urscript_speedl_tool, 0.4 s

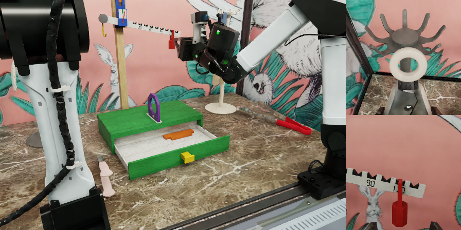R 34 93 871, -48 -25 84, 87 1 50, 48. L -381 33 701, -48 38 79, 86 1 51, 42. Camera 410, 0 38 92, 100 0 0

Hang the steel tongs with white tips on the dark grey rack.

speedl(in_tool([0.000, 0.000, 0.000, 0.00, 0.00, 0.00]), a=5) # right
rq_move(125) # right
speedl(in_tool([0.002, -0.003, 0.028, 0.00, 0.00, 0.00]), a=5) # left
rq_move(255) # left
